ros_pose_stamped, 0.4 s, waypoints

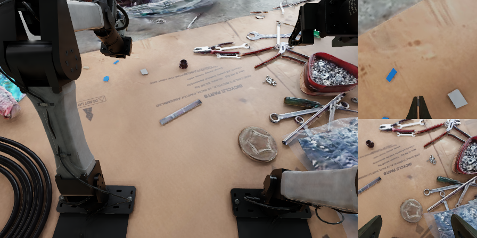R 270 -265 307, 48 2 -88, 3 -100 -1, 92. L 511 237 64, 46 -2 -89, -8 -100 -2, 4. Camera -78 11 549, 53 1 -85, 2 -100 0
right_pose: {position: {x: 0.2699, y: -0.2650, z: 0.3074}, orientation: {x: -0.969, y: -0.013, z: -0.247, w: 0.008}}
right_gripper: {position: 0.0922}
left_pose: {position: {x: 0.5112, y: 0.2370, z: 0.0639}, orientation: {x: -0.971, y: 0.043, z: -0.235, w: 0.000}}
left_gripper: {position: 0.0041}

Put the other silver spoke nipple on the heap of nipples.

right_pose: {position: {x: 0.2699, y: -0.2650, z: 0.3077}, orientation: {x: -0.969, y: -0.013, z: -0.248, w: 0.008}}
left_pose: {position: {x: 0.5409, y: 0.1854, z: 0.1084}, orientation: {x: -0.945, y: 0.084, z: -0.314, w: -0.012}}
left_gripper: {position: 0.0000}
